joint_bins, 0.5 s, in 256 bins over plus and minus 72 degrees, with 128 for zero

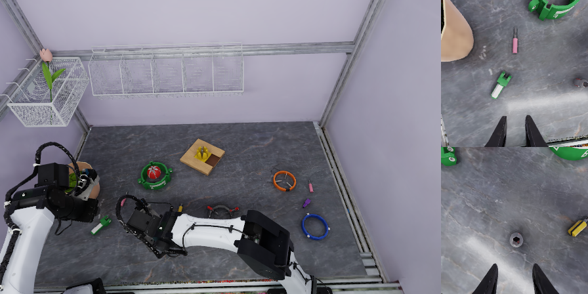R joints 72 118 90 -36 16 29, 202 146 73, 39 31 -87, 61 -79 -1, 39. L joints 12 65 61 -67 7 21, 236 330 163, 34 -6 -94, -17 -99 0, 22. Camera -106 -60 888, 63 -1 -78, -2 -100 -1

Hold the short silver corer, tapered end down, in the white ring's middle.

126 135 129 136 128 129 107 128 128 128 128 128 128 59
